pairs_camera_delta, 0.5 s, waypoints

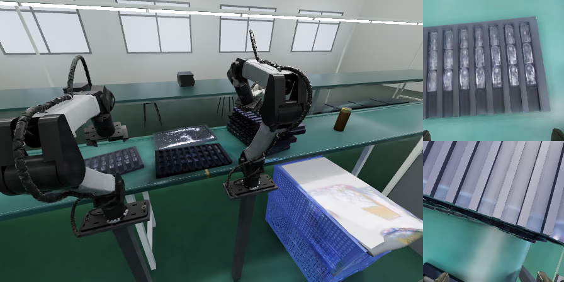R 189 -131 777, 43 50 75, 67 38 -63, 68. L -406 4 674, -32 47 82, 88 -18 45, 93. Camera 509, 0 -87 -50

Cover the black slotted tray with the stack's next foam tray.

R: position x=+85 y=-15 z=+18 rotation rx=+4.7 ry=+17.8 rz=+2.8 grip=+1 | L: position x=-69 y=-52 z=-48 rotation rx=+8.4 ry=-4.8 rz=-3.2 grip=+1
